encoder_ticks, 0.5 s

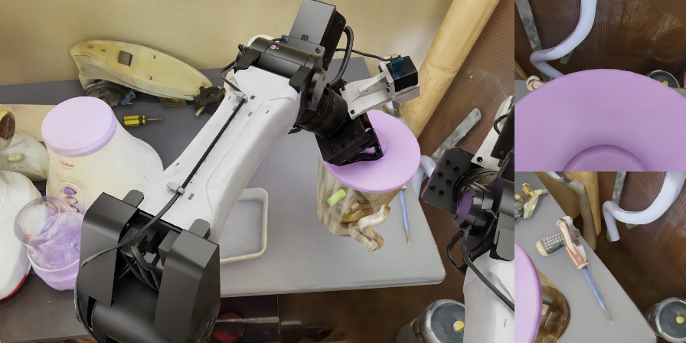R joints -33 60 63 -50 -1 5, 250 -298 244, 59 -35 -73, -59 -81 -9, 42. L joints -33 115 108 -52 36 43, 353 -212 211, 2 -72 -69, -100 -4 1, 47. Camera 6 4 701, 54 -8 -84, -14 -99 1
1671,2730,2767,1477,2031,2107,42,1667,3351,3277,1452,2459,2541,47

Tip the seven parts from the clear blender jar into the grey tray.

1671,2730,2767,1477,2031,2107,42,1666,3357,3328,1419,2467,2542,2
